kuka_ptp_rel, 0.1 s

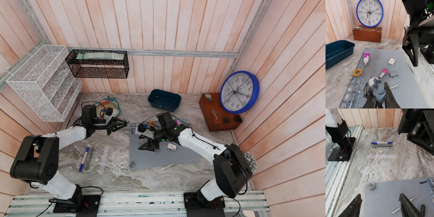R joints 36 87 58 -20 -47 -36, 233 12 177, -6 85 -52, 100 3 -8, 58. L joints -6 95 50 12 73 27, 341 105 186, 13 -98 -17, -98 -15 9, 11. Camera -105 -59 853, 64 -5 -77, -3 -100 4

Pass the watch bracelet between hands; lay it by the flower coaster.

R: PTP_REL {A1 4.70, A2 5.25, A3 6.62, A4 -7.31, A5 6.91, A6 1.55}
R: GRIP(57.9)
L: PTP_REL {A1 1.26, A2 -1.03, A3 2.72, A4 -6.99, A5 -5.92, A6 -1.78}
L: GRIP(6.2)
